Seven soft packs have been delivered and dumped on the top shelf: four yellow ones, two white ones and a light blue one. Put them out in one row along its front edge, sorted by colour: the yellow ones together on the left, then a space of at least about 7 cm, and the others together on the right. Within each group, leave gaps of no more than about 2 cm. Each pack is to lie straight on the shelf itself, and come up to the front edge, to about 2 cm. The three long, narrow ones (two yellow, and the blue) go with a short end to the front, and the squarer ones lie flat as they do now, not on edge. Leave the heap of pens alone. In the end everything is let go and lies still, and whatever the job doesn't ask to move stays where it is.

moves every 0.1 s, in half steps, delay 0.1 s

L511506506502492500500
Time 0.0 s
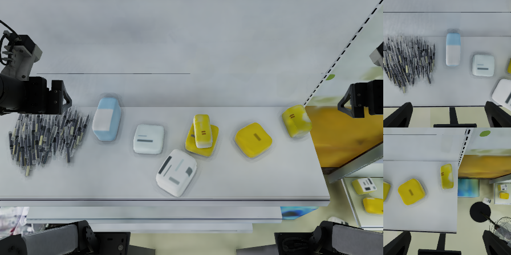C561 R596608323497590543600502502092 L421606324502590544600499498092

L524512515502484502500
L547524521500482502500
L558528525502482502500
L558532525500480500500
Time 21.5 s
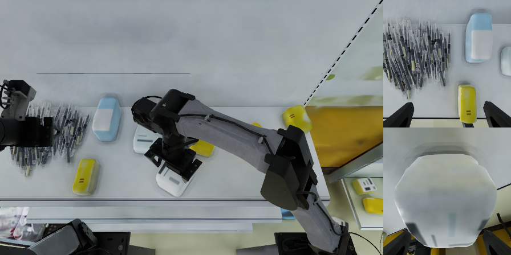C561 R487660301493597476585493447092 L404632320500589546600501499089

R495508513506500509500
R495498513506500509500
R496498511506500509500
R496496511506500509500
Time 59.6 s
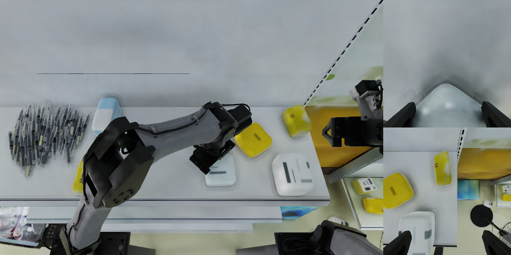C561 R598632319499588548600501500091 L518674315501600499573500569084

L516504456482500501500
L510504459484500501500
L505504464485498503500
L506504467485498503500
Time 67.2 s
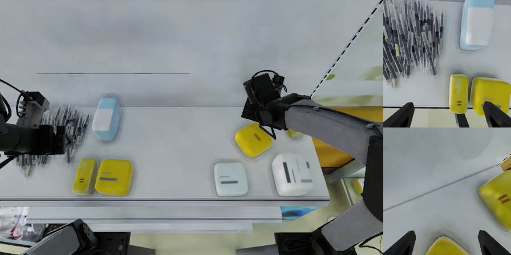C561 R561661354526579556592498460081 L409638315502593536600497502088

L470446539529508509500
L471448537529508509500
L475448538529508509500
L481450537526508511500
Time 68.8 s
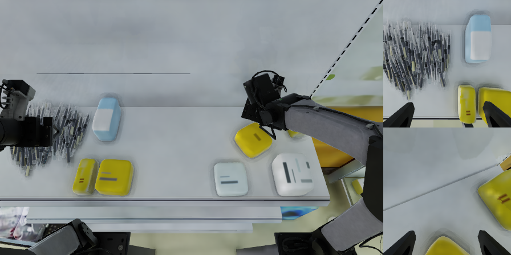C561 R561661354526579556592498460081 L404631320500588548600501499088

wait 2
R497514504
R497528508
R497548506
R499560504
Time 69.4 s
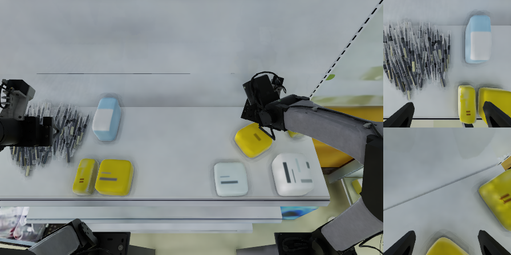C561 R561665354526579555592498460081 L404631320500588548600501499088

R498554502 L498504498
R497540504 L498504498
R494518509 L498504498
R494506511
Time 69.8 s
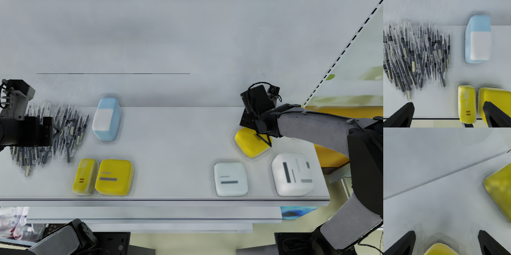C561 R562673353527580554592497460081 L404631320500588548600501499088

R494500509 L500504498
R497502506
R497504504
R497504504 L498504498
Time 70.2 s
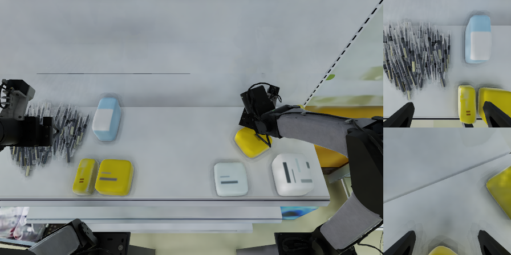C561 R561672354526579556592498460081 L404631320500588548600501499088

R496502491
R494498479498502500500
R493502474496504499500
R489500472494506499500
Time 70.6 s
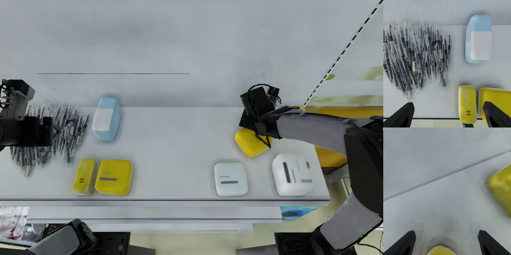C561 R561674353526579555591498460081 L404631320500588548600501499088

R488502463488512500500
R490506455482520501500
R484504454477524504500
R480502454474526507500
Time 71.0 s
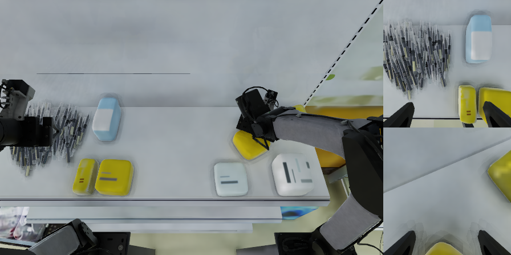C561 R558674349527582550589498455081 L404631320500588548600501499088

R474502453472526509500
R468500451469526513500
R462500450467526514500
R458500450465524516500
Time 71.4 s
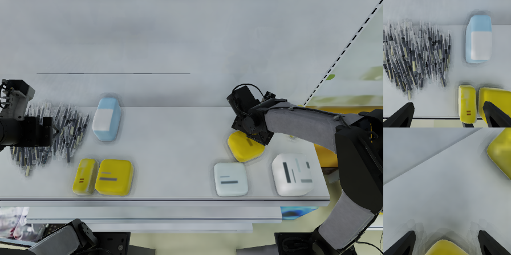C561 R554675346527588538583498445081 L404631320500588548600501499088

R455498449462524517500
R450498450462522517500
R440496450462522517500
R432496449462522517500
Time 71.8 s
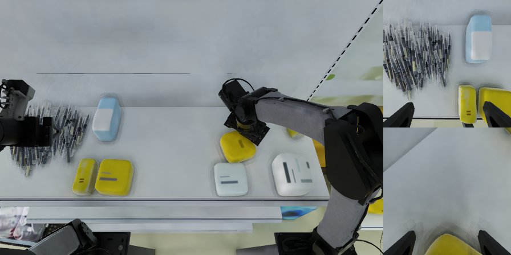C561 R547675343522594526578499437081 L404631320500588548600501499088

R420494451465520516500
R415492452466518516500
R441492457472514509500
R441492455472510509500
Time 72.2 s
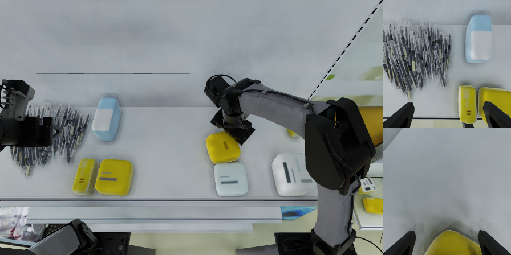C561 R532675341513598513573500431081 L404631320500588547600501499088

R437492454472510509500
R446492460477508506500
R437492454476506508500
R433492447474506507500
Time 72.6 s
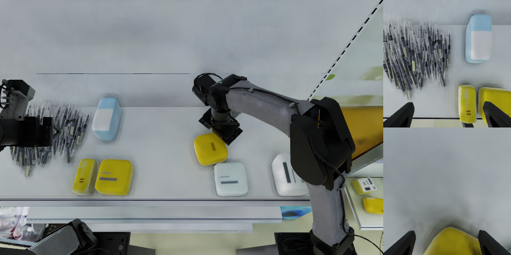C561 R523675339507600506571499429081 L404631320500588547600501499088

R448492454477504506500
R441492444477506506500
R441492436477506506500
R453492447479506502500
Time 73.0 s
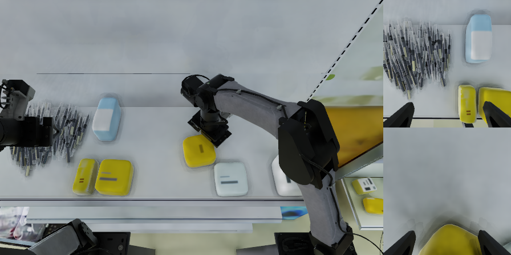C561 R514675337502600502570500429081 L404631320500588547600501499088

R448492440482506501500
R447492433484506497500
R437492425484506499500
R430492418481504503500
